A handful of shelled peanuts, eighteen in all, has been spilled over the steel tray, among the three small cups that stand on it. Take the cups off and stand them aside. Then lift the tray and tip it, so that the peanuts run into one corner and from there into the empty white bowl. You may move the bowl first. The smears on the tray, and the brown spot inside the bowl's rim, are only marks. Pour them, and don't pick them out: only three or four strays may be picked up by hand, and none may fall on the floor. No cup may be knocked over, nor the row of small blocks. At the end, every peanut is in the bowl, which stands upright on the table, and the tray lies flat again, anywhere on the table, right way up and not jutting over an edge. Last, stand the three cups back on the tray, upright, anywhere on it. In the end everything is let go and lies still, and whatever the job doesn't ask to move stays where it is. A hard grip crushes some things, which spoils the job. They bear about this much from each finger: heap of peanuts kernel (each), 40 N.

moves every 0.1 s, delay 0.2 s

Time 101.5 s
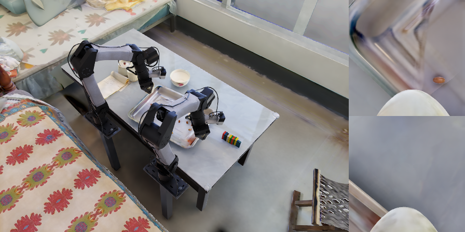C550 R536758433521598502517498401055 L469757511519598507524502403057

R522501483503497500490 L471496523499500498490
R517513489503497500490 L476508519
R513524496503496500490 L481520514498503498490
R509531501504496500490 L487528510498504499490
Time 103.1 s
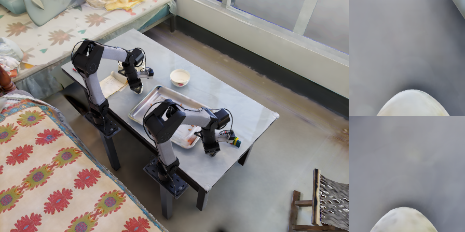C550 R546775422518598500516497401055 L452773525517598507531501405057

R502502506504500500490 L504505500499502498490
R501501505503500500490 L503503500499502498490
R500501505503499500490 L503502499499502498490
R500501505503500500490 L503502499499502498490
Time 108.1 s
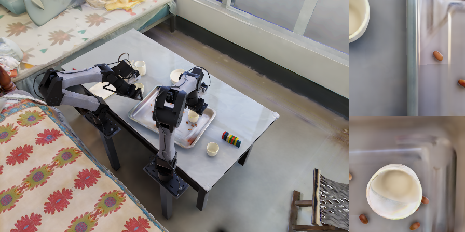C550 R527758470512598516581499441086 L453761498544588520579473446087

R498497504 L502493507505497497500
R497499500 L502495505504498498500
R497501498 L501498503
R498500498
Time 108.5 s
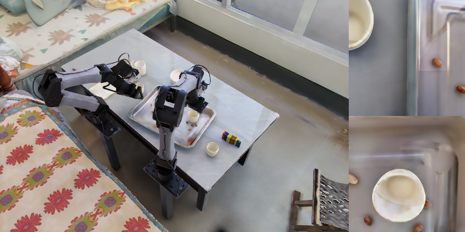C550 R527756472512598517581500441086 L453760500545586524580473447087

hold
hold
hold
hold
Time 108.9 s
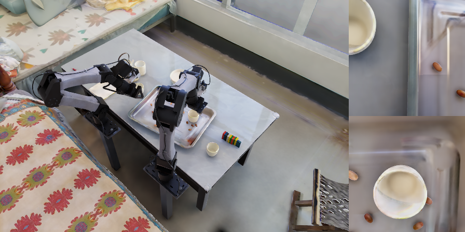C550 R526757471511598516581500442086 L453759501546585526581473447087

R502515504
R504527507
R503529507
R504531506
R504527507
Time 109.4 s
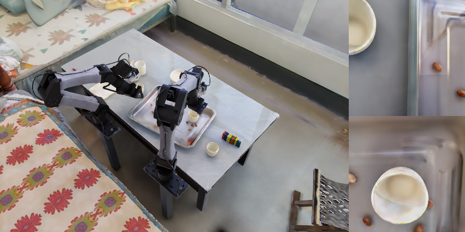C550 R526760471510598514581500442086 L453759501546585526581473447087

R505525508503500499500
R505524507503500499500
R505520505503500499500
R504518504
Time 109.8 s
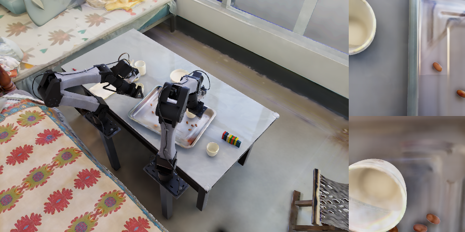C550 R527767473510599513581500442086 L453759501546585526581473447087

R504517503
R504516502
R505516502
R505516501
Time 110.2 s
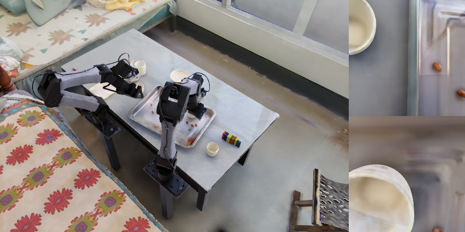C550 R527771474509598515582501442086 L453759501546585526581473447087

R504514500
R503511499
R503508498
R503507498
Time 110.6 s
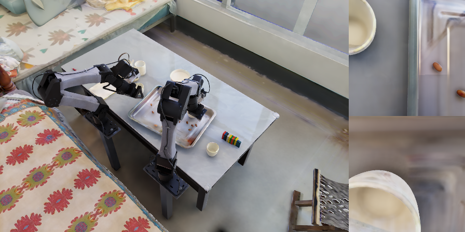C550 R527774475509598515582501442086 L453759501546585526581473447087

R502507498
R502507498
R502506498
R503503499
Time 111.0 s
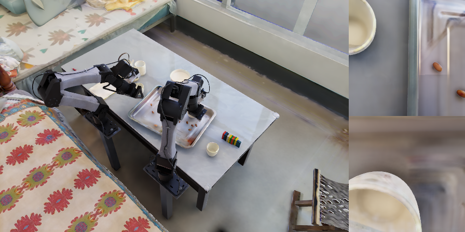C550 R527774475510598515582501443086 L453759501546585526581473447087

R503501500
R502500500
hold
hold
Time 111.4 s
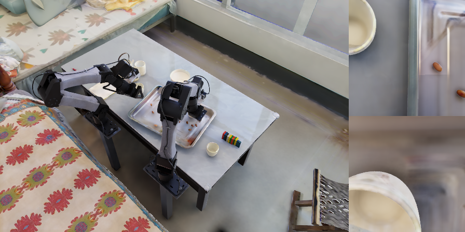C550 R527775475510598516582501443086 L453759501546585526581473447087

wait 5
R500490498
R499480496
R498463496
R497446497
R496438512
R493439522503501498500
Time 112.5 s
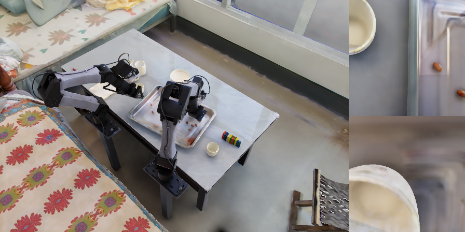C550 R527774474509599514582501442086 L453759501546585526581473447087

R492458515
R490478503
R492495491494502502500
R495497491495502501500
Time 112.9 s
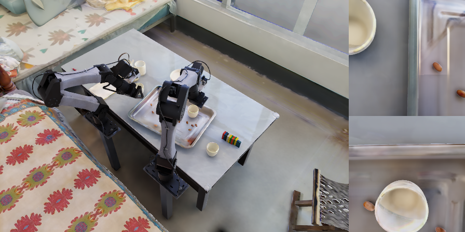C550 R527757482512597521582503443086 L453759501546585526581473447087

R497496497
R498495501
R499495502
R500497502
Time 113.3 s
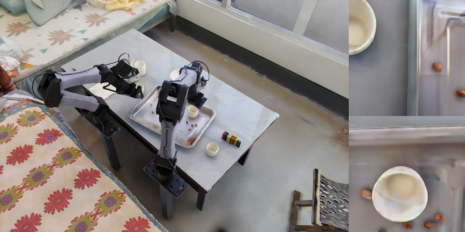C550 R526758479510598515581501442086 L453759501546585526581473447087

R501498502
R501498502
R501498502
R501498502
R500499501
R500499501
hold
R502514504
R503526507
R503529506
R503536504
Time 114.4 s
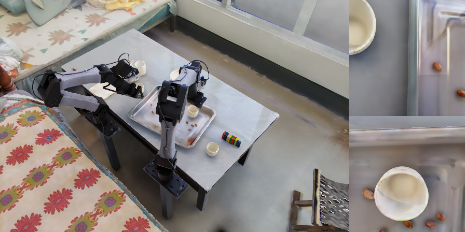C550 R526757480511598516581501441086 L453759501546585526581473447087

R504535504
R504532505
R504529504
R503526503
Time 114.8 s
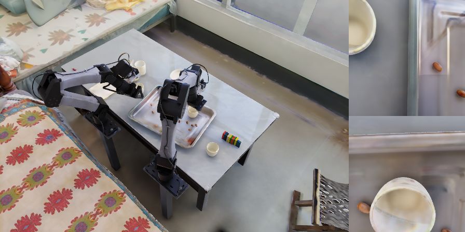C550 R526765481511598516581500441086 L453759501546585526581473447087

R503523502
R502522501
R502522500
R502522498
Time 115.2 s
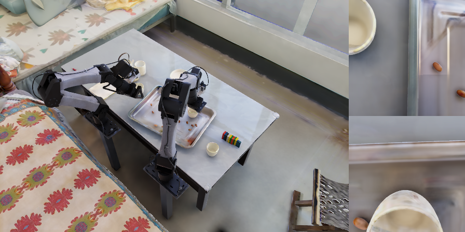C550 R527769483511598517581501441086 L453759501546585526581473447087

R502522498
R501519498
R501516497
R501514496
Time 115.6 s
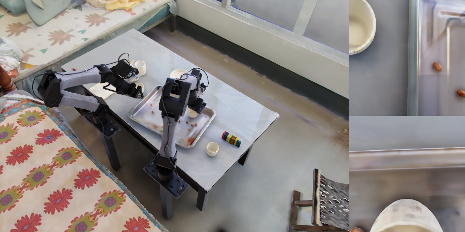C550 R527772484511598517581501441086 L453759501546585526581473447087

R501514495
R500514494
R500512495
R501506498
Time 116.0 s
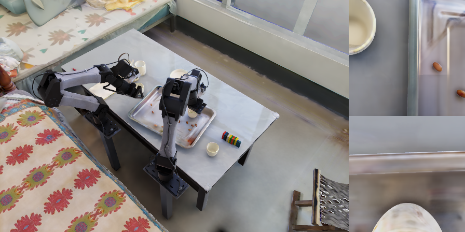C550 R527773484511598517581501441086 L453759501546585526581473447087

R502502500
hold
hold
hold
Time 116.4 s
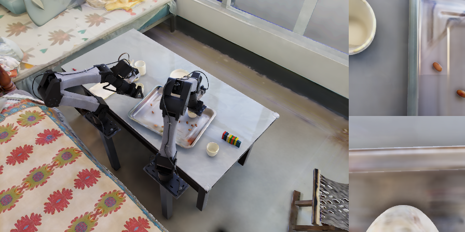C550 R528776483511598516581500442086 L453759501546585526581473447087

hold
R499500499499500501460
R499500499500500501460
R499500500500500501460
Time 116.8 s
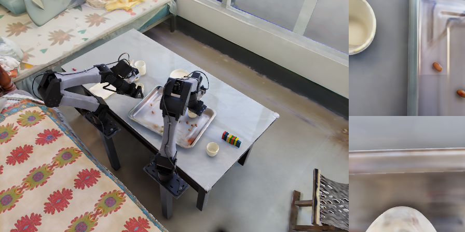C550 R528776483511598516581500442077 L453759501546585526581473447087

R499500499500500501460
R499500500500500501460
R499500499500500501460
R499486499
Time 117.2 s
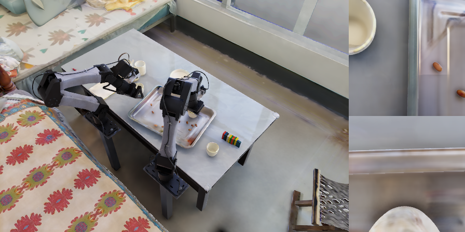C550 R528776483511598516581500442057 L453759501546585526581473447087

R499473499
R504453499
R508434500501501499490
R522438498503502499490
R531450492503503499490
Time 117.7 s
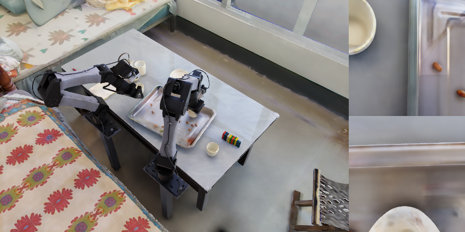C550 R528772483510599514581500442057 L453759501546585526581473447087

R534465486501503499490
R535476486500502500490
R536480490501501499490
R536484494
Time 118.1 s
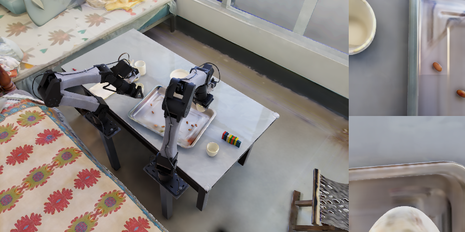C550 R539761481511598514578500437057 L453759501546585526581473447087

R538490494500500500490
R538493495500500501490
R536493495
R537493494501500500490
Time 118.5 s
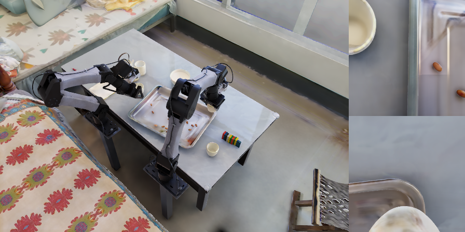C550 R553759477513598515575500434057 L453759501546585526581473447087

R538493495501500500490
R537494496501500500490
R530507497
R522518498500499500490
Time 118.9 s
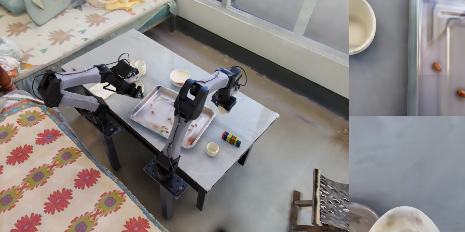C550 R567759474513598514573500432057 L453759501546585526581473447087

R516523501
R510517505
R506516506
R504515507503499499490
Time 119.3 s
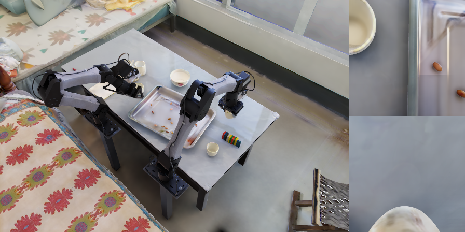C550 R574765471511599511572500431057 L453759501546585526581473447087

R503517507503499499490
R504516507503500499490
R504513507503500499490
R504510507503500498490
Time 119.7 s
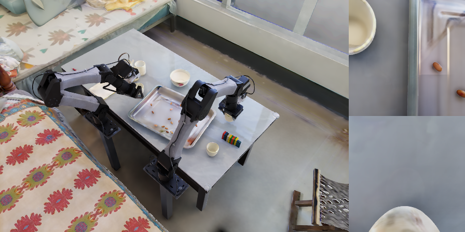C550 R574771471511599511573500432057 L453759501546585526581473447087

R504509507503500498490
R503509506
R503509506
R503508506
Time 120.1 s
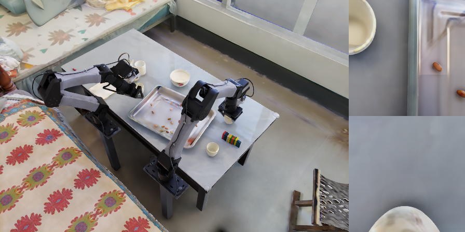C550 R574774471511599512573500432057 L453759501546585526581473447087

R503505505
R502503505
R502502505
R501502504
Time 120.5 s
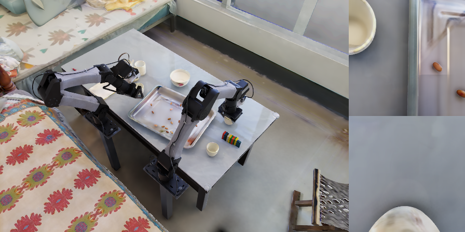C550 R574776472512599513573500432057 L453759501546585526581473447087

R501501504
R501501504
R500501503
R500502503
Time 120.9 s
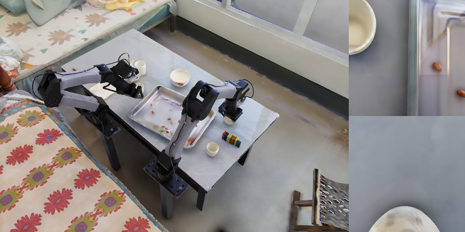C550 R575776472512598513573500432057 L453759501546585526581473447087

R500501502
R499502501
hold
hold
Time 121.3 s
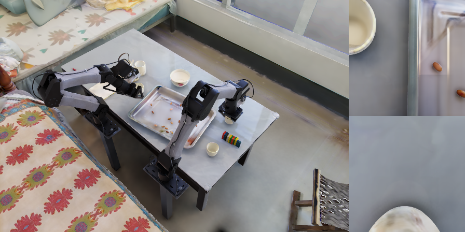C550 R575776473513598514573500432057 L453759501546585526581473447087

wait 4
R499501499500500501531
R499501499500500501531
R499501500500500501525
R500498500
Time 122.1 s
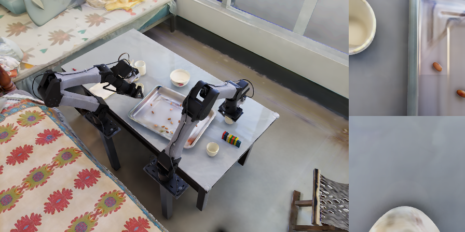C550 R575777473512598514573501432073 L453759501546585526581473447087

R501495500
R501495500
R500481499
R498466497
R491447492500498503500
R485429487500496506500
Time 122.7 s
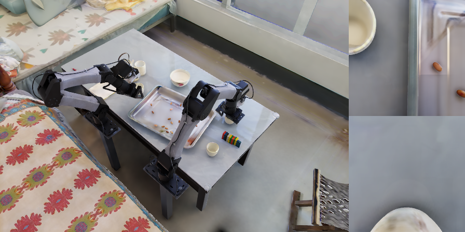C550 R574778472511598514573501432086 L453759501546585526581473447087

R474434480500494509500
R464449471499493511500
R456468465497492514500
R452483463496491516500
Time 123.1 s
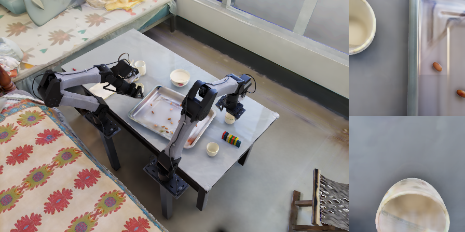C550 R571765471505599514575506434086 L453759501546585526581473447087

R451489463496491517500
R454489465497492515500
R465485474499493511500
R470484479500494509500
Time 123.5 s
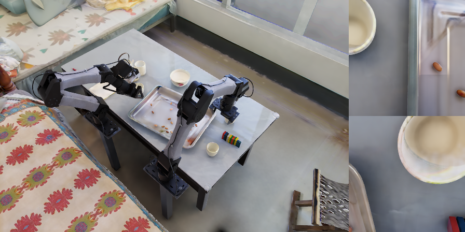C550 R559764462489599509578515439086 L453759501546585526581473447087

R473484481501495508500
R473486480500495508500
R476486481500496507500
R479485484500496506500
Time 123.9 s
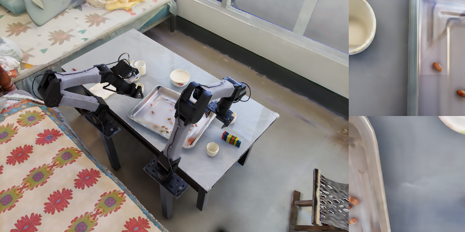C550 R551764457480598508579521442086 L453759501546585526581473447087

R481485485500497505500
R482485486500497505500
R483486486500497505500
R483486486500497505500
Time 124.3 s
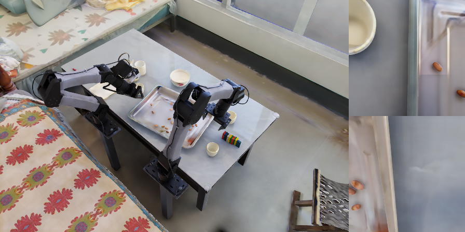C550 R547764454475597507579524444086 L453759501546585526581473447087

R482486486499498505500
R485485488499498504500
R487485489500498503500
R489485491
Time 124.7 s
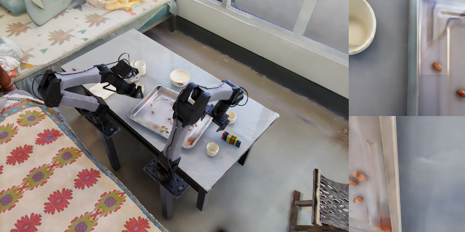C550 R545764452472596506579526445086 L453759501546585526581473447087

R489485491
R490485491
R490486491
R492488492
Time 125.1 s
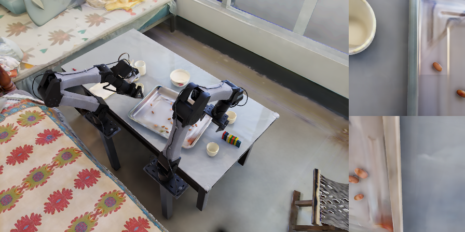C550 R544763452472596506580527446086 L453759501546585526581473447087

R494493495
R496498497
R498500499
hold
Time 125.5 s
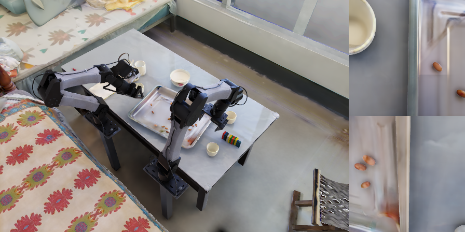C550 R542760450471595506580528447086 L453759501546585526581473447087

hold
hold
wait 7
R497514502500501500460 L506511504500500500460
R494524503500500500460 L512520508500500500460
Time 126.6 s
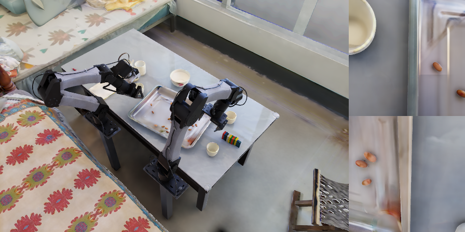C550 R542760450470595506580529447086 L453759501546585526581473447087

R495525504500500499477 L513519509500500499478
R498524508 L516517510
R500523511502501497500 L518510512503500496500
R499524510502501497500 L518509512504500495500
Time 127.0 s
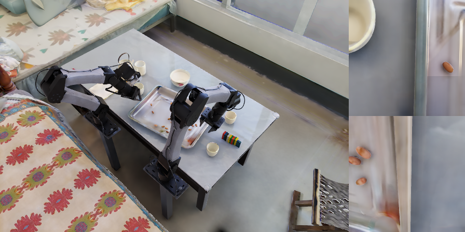C550 R539765448468594504579529447045 L454766501542588523582475448046

R500522509502502498500 L517508511503500495500
R501520509502502498500 L514507509503500496500
R501517509 L513504509503500496500
R500517508 L512504508502500496500
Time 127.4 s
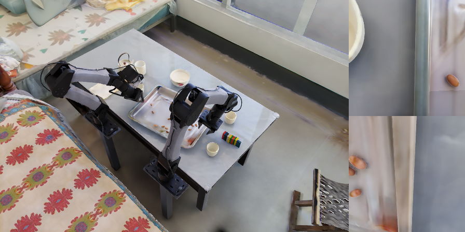C550 R538770449469595505580529447044 L457771503542587524581475447045

R499517507 L511504507502499496500
R499517507 L510505506502499497500
R499517507 L509505506502499497500
R500514506 L507502505501499497500
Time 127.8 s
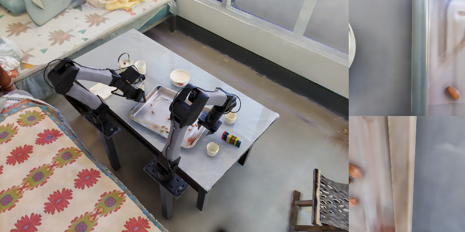C550 R537773449470595506580529447044 L460773504544587524581474447045

R500513505 L505500505501499498500
R500511505 L504499504
R500511504 L503499504
R500510504 L504499504
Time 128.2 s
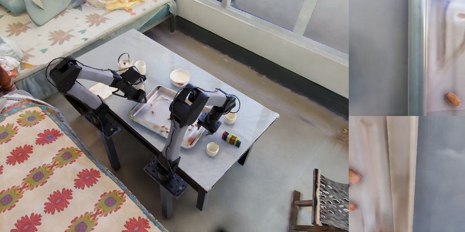C550 R537774450470595507580528447044 L461774504544586524580474446045

R499510504 L504498504
R499509503 L503498503
R500505502 L502498503
R501502502 L502498502
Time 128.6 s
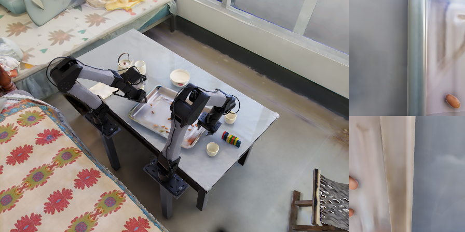C550 R537776450470595506580529447044 L461775505544586524580474446045

hold
hold
hold
hold
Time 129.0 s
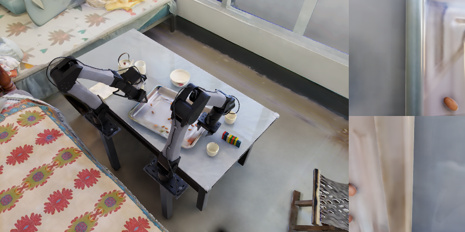C550 R537777451470595506579528446044 L462774505545586525580473446045

R500499500500499500460 L500499500500500499460
R500499500500500500460 L500499500500500499460
R500499500500500500478 L500499500501500500478
R501500499499500499490 L500500501501500500491
